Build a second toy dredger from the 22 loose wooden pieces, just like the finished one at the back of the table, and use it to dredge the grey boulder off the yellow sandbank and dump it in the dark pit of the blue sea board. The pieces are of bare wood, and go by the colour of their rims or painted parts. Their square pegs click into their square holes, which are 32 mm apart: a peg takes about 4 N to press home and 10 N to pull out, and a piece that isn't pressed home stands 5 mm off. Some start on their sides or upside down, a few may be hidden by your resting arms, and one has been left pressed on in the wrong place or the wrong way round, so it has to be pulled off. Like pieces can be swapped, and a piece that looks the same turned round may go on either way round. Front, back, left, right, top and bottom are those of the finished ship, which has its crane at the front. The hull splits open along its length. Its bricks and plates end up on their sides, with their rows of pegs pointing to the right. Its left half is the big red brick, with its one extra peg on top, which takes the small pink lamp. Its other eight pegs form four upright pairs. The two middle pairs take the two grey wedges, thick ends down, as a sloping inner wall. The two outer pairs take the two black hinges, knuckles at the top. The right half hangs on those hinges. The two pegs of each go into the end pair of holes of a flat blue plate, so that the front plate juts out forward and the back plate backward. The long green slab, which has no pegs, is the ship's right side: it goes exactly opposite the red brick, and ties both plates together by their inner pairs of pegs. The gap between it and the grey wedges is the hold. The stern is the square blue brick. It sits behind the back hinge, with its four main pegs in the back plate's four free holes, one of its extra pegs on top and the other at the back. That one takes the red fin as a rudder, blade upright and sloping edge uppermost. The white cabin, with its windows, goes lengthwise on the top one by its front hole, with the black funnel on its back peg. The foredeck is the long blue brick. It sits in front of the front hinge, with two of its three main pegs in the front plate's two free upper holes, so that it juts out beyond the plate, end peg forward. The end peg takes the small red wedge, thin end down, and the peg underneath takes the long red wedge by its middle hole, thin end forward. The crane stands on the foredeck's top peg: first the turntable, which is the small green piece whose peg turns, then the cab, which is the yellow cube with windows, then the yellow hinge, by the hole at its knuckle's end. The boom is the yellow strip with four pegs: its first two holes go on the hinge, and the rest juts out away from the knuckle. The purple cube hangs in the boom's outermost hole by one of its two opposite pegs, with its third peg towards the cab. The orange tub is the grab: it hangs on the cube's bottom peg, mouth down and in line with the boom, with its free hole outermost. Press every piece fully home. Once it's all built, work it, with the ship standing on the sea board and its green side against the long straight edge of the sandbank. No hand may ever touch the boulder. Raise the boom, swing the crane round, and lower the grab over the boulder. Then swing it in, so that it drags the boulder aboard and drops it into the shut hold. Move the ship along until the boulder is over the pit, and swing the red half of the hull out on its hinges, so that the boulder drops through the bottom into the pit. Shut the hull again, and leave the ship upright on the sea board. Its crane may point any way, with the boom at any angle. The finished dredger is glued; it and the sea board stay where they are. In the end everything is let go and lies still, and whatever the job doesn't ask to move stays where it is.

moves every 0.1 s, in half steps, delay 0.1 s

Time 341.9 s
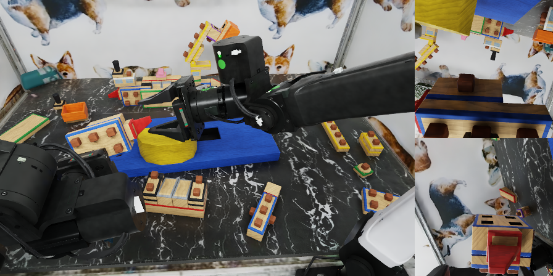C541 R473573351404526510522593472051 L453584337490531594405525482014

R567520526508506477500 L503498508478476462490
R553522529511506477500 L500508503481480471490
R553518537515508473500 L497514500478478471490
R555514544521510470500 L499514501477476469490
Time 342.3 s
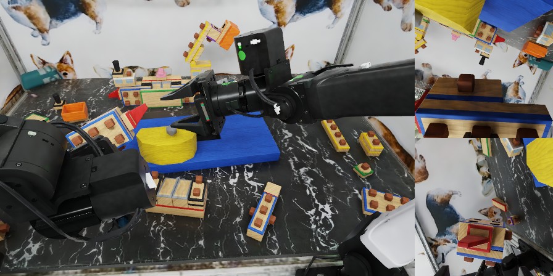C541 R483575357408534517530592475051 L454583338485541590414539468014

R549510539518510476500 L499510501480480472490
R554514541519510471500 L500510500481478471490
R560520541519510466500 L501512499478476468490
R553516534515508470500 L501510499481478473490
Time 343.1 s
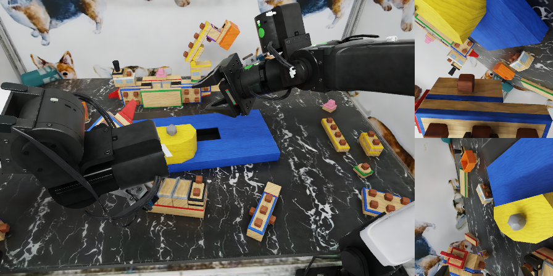C541 R499576372422551537550586487051 L455585340478556580437555444014

R575524523512506459500 L501512496480472469490
R565520519509504464500 L501512496483476475490
R571520516509502462500 L500512494481474473490
R578524511508500457500 L503512494481470471490
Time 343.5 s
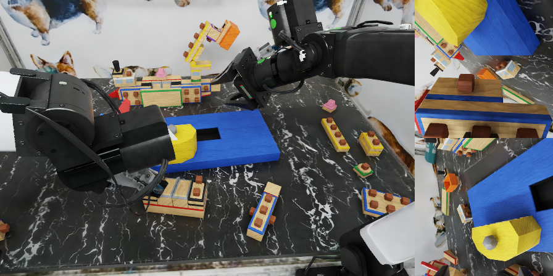C541 R507577376431558543560579489051 L455586341476562574450558436014

R568522507505500463500 L503510494483474475490
R575524503502500460500 L503510494484472473490
R582528499501498456500 L503512491481470473490
R572524497498498462500 L503508494484474476490
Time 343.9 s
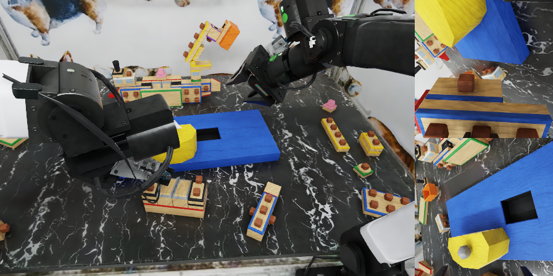C541 R520578380444568548574567491051 L455587342474570567470560426014

R578524494498496459500 L504510493483470475490
R582530487495494456500 L503510491481468473490
R572528486492494462500 L503508491483472478490
R576538482491494461500 L504508490483470475490
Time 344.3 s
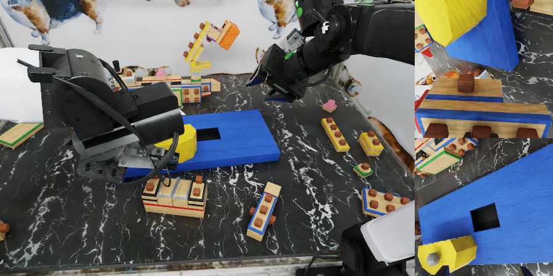C541 R530579381455574550583555492051 L456588342473575561486559421014

R575542477489492459500 L503510489483470475490
R570542476488492463500 L504508490483472478490
R546534478488492472500 L506510491483468475490
R525526480488494483500 L507510490480462472490
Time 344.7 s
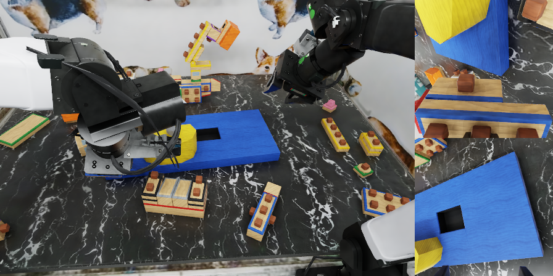C541 R539582380466581548590542493051 L456589342473580554503557418014

R511520483490494490500 L508510491480458469490
R507516484490496493500 L510508490480454469490
R505516486491496494500 L510510487480454469490
R507514487491498494500 L510510487478452468490
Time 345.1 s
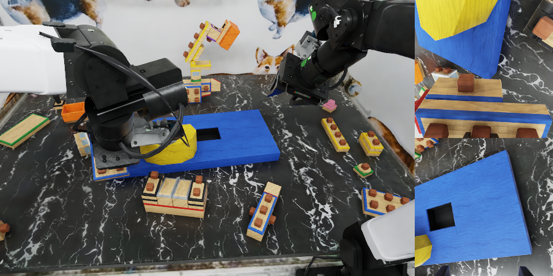C541 R540583379467582548592540494051 L458590344474587542532549419014

R505514489490498496500 L510508487477452469490
R504514487490498496500 L512506487477450469490
R504514487490498496500 L515506487478450471490
R504514487490498496500 L514508486477450472490
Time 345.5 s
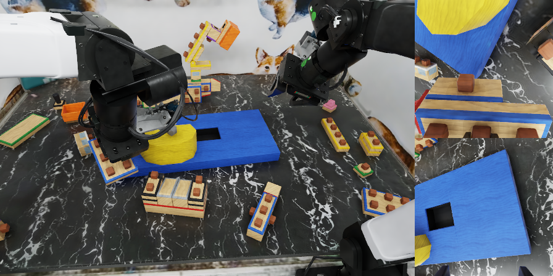C541 R540583379468582547592540494051 L459591345477592533554540426014

R505514489490498496500 L512506484477450472490
R505512489491498497500 L514506486477450472490
R504512490493498496500 L514504486477450472490
R504508490494498497500 L515504487475450474490
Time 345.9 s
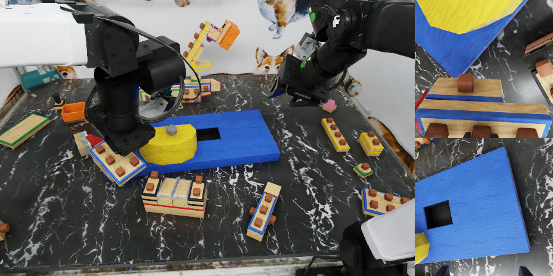C541 R540584378468583546592539494051 L460592346481596522575529441014

R504508490494498497500 L517502488475448474490
R504508490494498497500 L518502487474448475490
R503508491 L518502487474448475490
R503508491 L518502487474448475490
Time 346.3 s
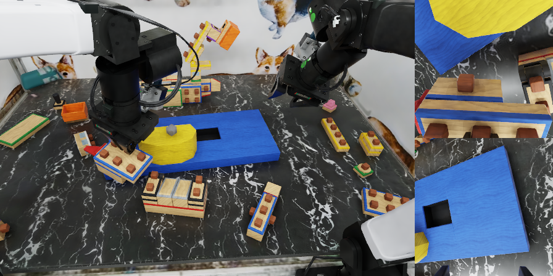C541 R540584378468583545592539494051 L461593347488599510592515464014

R503506494 L517506486474452478490
R503506494 L517508486476456479490
R503504494 L517510486477462481490
R501504496 L515504484481476485490
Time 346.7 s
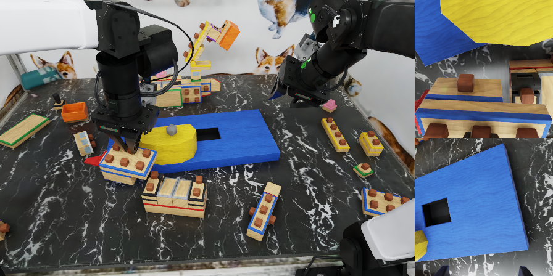C541 R540584378468583545592538494051 L462595348492600503598508482014

R501504496 L515500484484486488490
R503504497 L514496486488494489490
R503504497 L512496487490496490490
R503504497 L511496488490498490490
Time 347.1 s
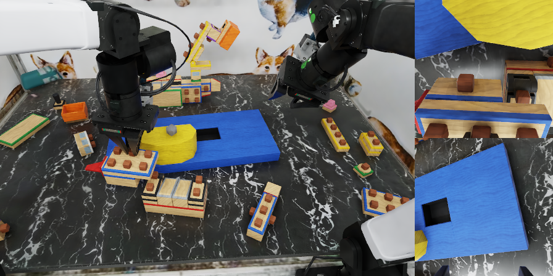C541 R540584378468583545592538494051 L463595348494600500599506487014

R503504497 L511496488490498490490
R503504497 L510496487491500492490
R503504497 L511494488491500492490
R500504497 L510496487490500493490
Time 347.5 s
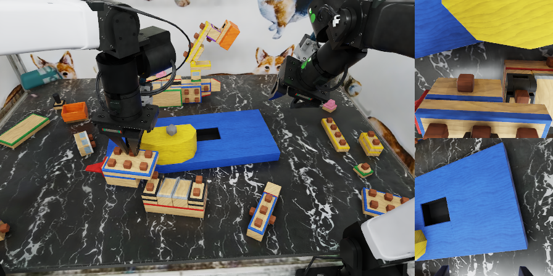C541 R540585378468584544592538494051 L463595348494600500599505488014

L511496488490500493490
L511496488491500492490
L510494487491500492490
L510494487491500492490
L510494487491500492490
L510494487491500492490
L510494487491500492490
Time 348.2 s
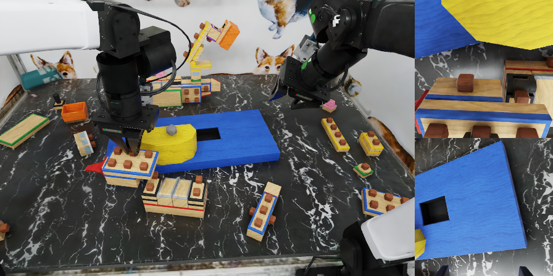C541 R540585377469584544592538494051 L463595347496600499599504488014

L507494490491500494490
L504496493493500496490
L500498494
L498502493
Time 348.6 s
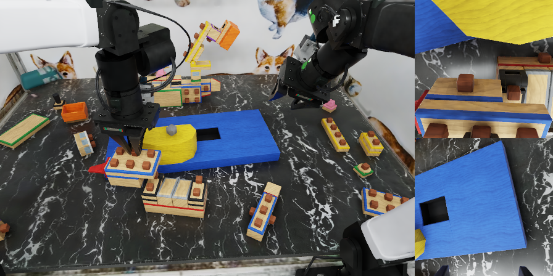C541 R540585377469584544592538494051 L464594347498600498599501488013

L497502494
L497502494
L497502494
L497502494
L497502494
L499502496
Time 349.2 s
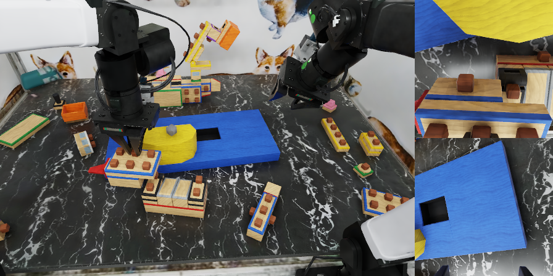C541 R540585377469584544592538494051 L464594346498600497599501488013

hold
hold
hold
hold
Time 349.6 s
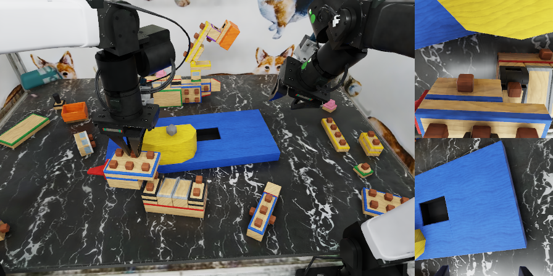C541 R540585377469584544592538494051 L464594346498600496599502488013

hold
L490504502500498500490
L480508503499494499490
L482518502
L489526497
L499526496
L503518500504502496490
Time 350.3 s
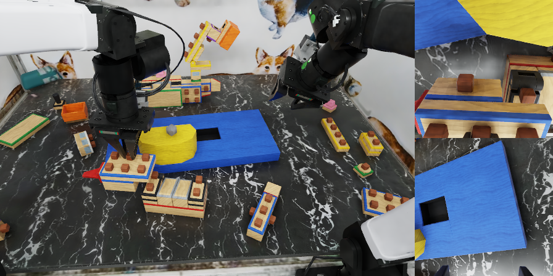C541 R540585377469584544592538494051 L461598346496600493600503492013

L510512501506502494490
L514508500507502496490
L514510500506502497490
L511516497
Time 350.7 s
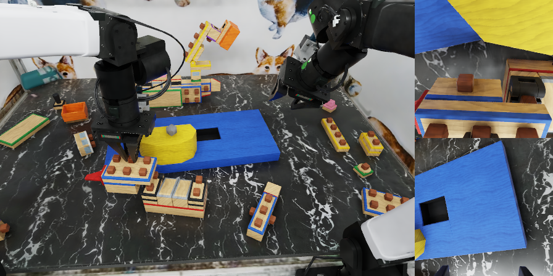C541 R540585377469584544592538494051 L462600347498600495600502491013

L510514496
L507512496
L506508497
L504508496
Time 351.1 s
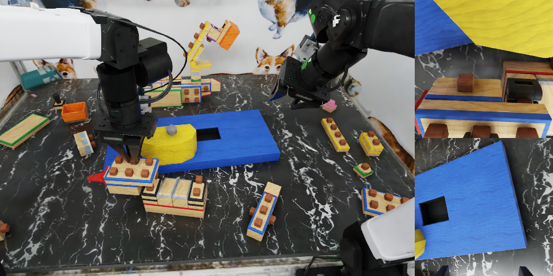C541 R540585377469584544592538494051 L463600347498600495600501491013

L504508496
L503508494
L503506494
L503506494
L503506494
L504506496
L503506494
L504504496
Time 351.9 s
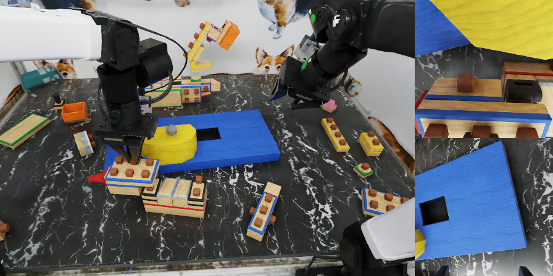C541 R540585377469584544592538494051 L463601347498600495600502491013

L503504497
L503502497
L503502497
L503502497
L503502497
L503502497
L503502497
hold
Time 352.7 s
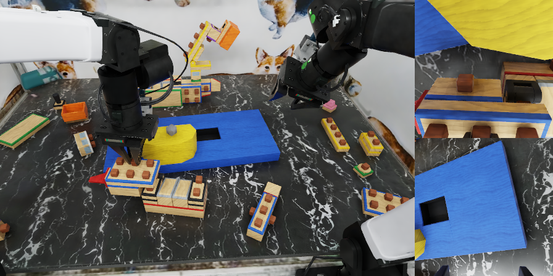C541 R540585377469584544592538494051 L463601346498600495600502491013

hold
hold
hold
hold
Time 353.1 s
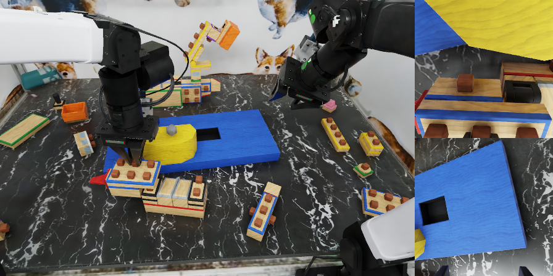C541 R540585377469584544592538494051 L463602346498600495600501491013

L499496499
L499496499
L500496497
L501496499500502497490
L501496499
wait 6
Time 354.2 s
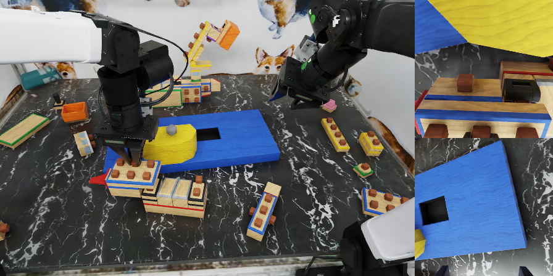C541 R540585377469584544592538494051 L463601346499600495600501491013

hold
hold
hold
L500504500
L501506499
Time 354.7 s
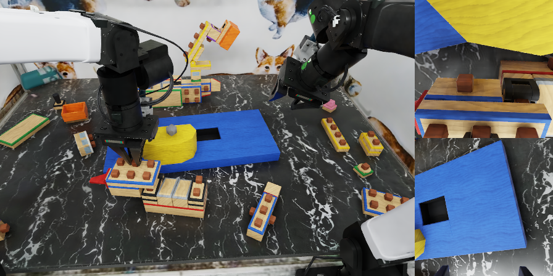C541 R540585377469584544592538494051 L463601346499600495600501490013

L501508499
L500508500
L500504500
hold
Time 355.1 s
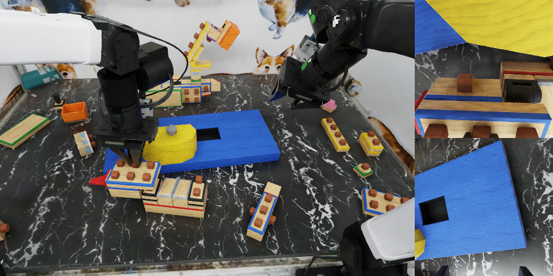C541 R540585377469584544592538494051 L463602346499600495600501490013

L500504500
L500506500
L500508500
L501510501
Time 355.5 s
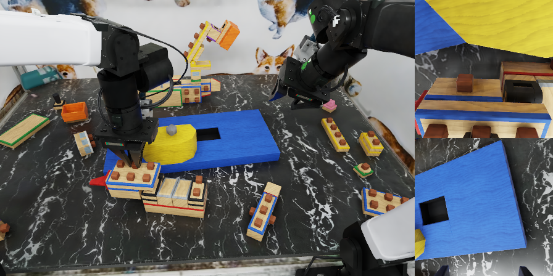C541 R540585377469584544592538494051 L463602346499600495600501490013

L501508501
L501508501
L500508500
L500508500
L499508501
L499508501
L499508501
L500508500
L500508500
L500508500
L499508501
L499508501
L499508501
L499508501
L500508500
L500508500
L500508500
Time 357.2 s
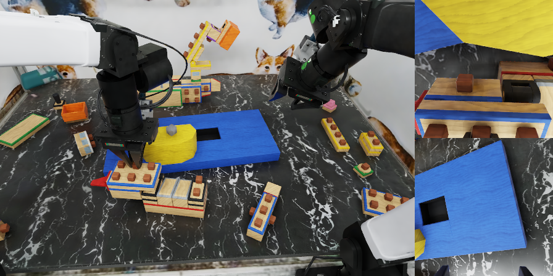C541 R540585377469584544592538494051 L463603346500600496600499490013

L499508501
L499508501
L494520500497500506490
L490528499496500510490
L486536497495500511490
L484540499493500513490
L482544496493500516490
L479550496492500520490
L479552496492500520490
L474556498490500521490
L472560495491500524490
L470562496491500524490
L470562496491500524490
L472560498491500524490
L472558498492500523490
L472558498492500523490
L472560498491500524490
L472558498491500524490
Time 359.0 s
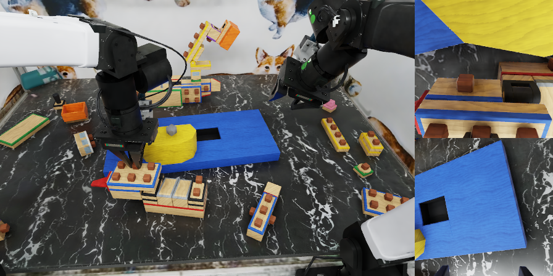C541 R540585377469584544592538494051 L463603346501600496600499490013

L472558498491500524490
L470560496491500524490
L470560496491500524490
L470560496491500524490
L472560498491500524490
L477548498492500520490
L482536499493500516490
L487526499493500513490
L492514500494500509490
L497502500494500506490
L501492501497500503490
L501480501
L501470501
L500472503
L500480500
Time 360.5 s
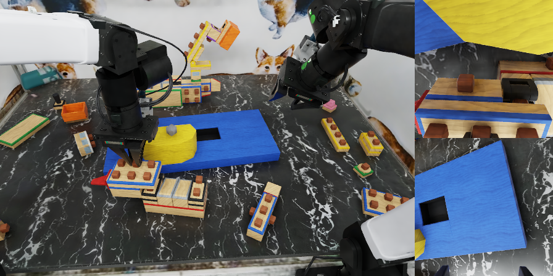C541 R540585377469584544592538494051 L464600346501600496600499490013

L499490499
L499492499
L499492499
L500492500
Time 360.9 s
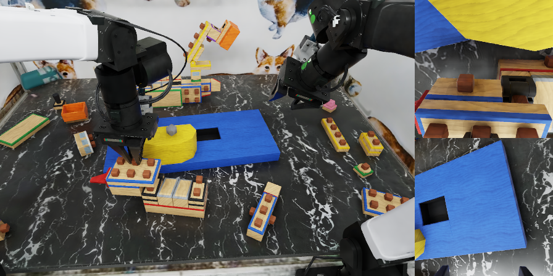C541 R540585377469584544592538494051 L464600346500600496600499490013

L500492500
L500492500
L500492500
L500492500
L500494500
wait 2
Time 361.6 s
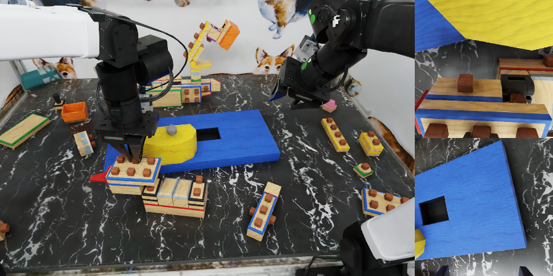C541 R540585377469584544592538494051 L464599346499600495600500490013

hold
hold
hold
hold
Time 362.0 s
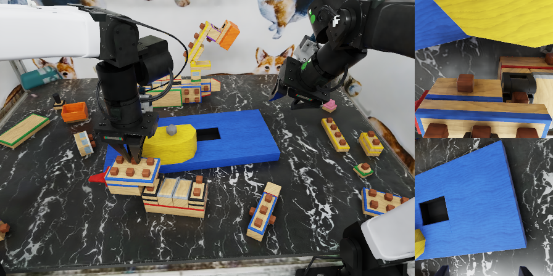C541 R540585377469584544592538494051 L463599346499600494600500490013

L499478501
L499454501
L500458500
L496476496
L490498490
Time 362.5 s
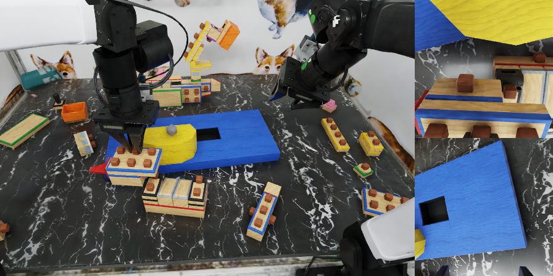C541 R540585377469584544592538494051 L465593347501600497599499490013

L491504492
L494504494
L496504499
L496504499
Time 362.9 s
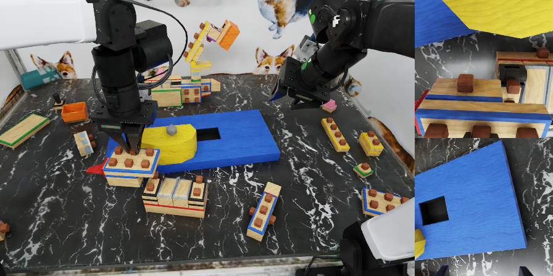C541 R540585377469584544592538494051 L464593346500600495600500490013

L496504499
L496504499
L496504499
L496504499
L497504497
L497504497
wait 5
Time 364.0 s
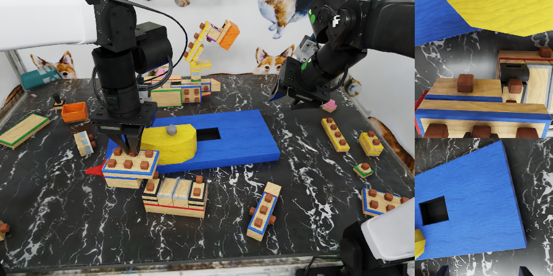C541 R540585377469584544592538494051 L464594346499600494600500490013

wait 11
L494504503501496496490
L487512504500494494490
L492520503500494494490
L497518506501496493490
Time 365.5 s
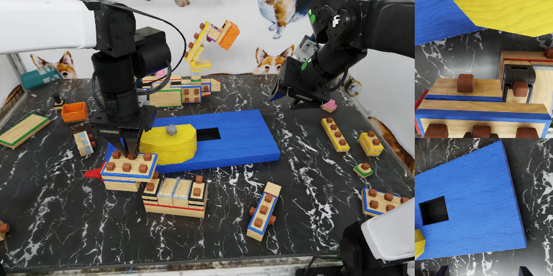C541 R540585377469584544592538494051 L462596346498600494600501492013

L506516506503498491490
L509510506503498491490
L513504504501498493490
L517500503501498493490
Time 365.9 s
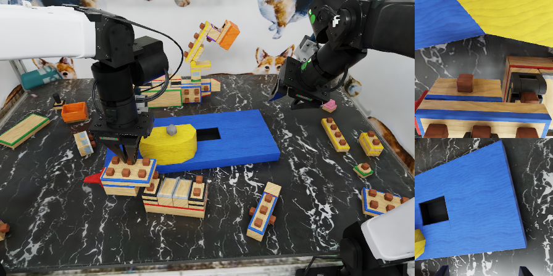C541 R540585377469584544592538494051 L462599346499600494600501492013

L517506500501498493490
L516510498
L511510497
L511502497
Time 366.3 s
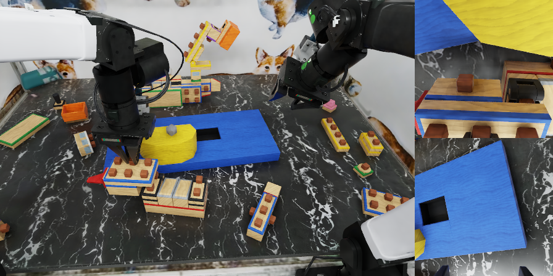C541 R540585377469584544592538494051 L462601346500600495600500492013

L513498498
L511498497
L510498496
L510498496
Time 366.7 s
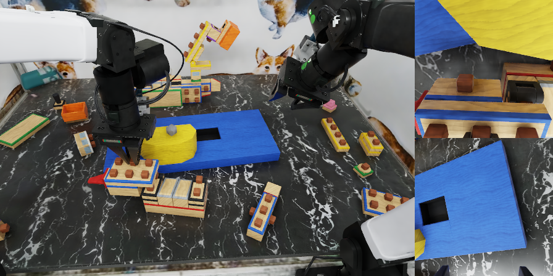C541 R540585377469584544592538494051 L462601347500600496600500493013

L510498496
L510498496
L508498494
L510498496
L510498496
L508498494
L508498494
L510498496
L508498494
L508498494
L508498494
L508498494
L510498496
L508498494
L506498497
L504498499
L504498499
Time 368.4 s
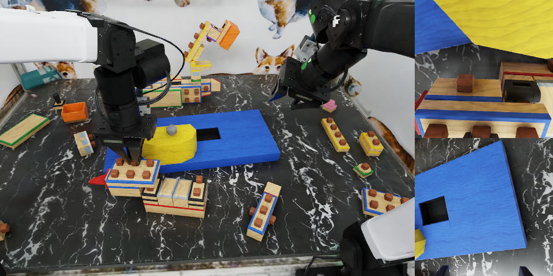C541 R540585377469584544592538494051 L463601346501600495600499493013

L504498499
L504498499
hold
L504498499
L504498499499502499490
L504498499
L503498500
hold
